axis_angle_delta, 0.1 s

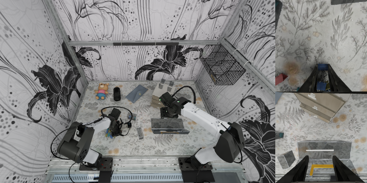R 275 -152 152, 31 0 -95, -2 -100 -1, 60. L 208 184 14, 5 -25 -97, -98 -20 0, 24. Camera -123 51 882, 64 0 -76, -1 -100 0

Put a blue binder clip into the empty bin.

right rotation: 0.85 0.46 0.26 0.1; gripper: 6.0
left position: 1.2 -0.4 4.3; rotation: 0.23 -0.33 0.91 12.0; gripper: 1.8
